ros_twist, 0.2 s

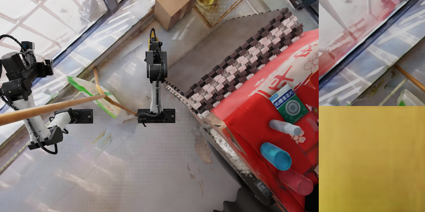R 363 -221 -776, 26 3 -96, 7 -100 -1, 62. L 271 275 -268, 47 -1 -88, 0 -100 1, 93. Camera 158 -199 852, -7 -3 -100, 0 -100 3

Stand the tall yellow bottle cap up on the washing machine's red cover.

right_twist: {linear: {x: -0.008, y: -0.005, z: 0.065}, angular: {x: -0.01, y: 0.03, z: 0.03}}
right_gripper: {position: 0.021}
left_twist: {linear: {x: 0.000, y: 0.000, z: 0.000}, angular: {x: 0.00, y: 0.00, z: 0.00}}
left_gripper: {position: 0.094}
